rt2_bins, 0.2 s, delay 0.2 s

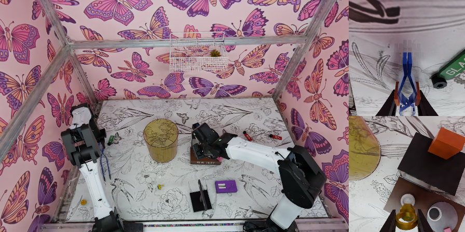R 326 -44 100, 46 20 -87, 39 -92 0, 27. L 396 459 23, -21 -8 -97, 36 -93 0, 27. Camera -117 66 887, 64 0 -77, -2 -100 -2

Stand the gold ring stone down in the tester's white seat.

0 128 128 128 128 128 128 186 129 128 128 129 127 127 190
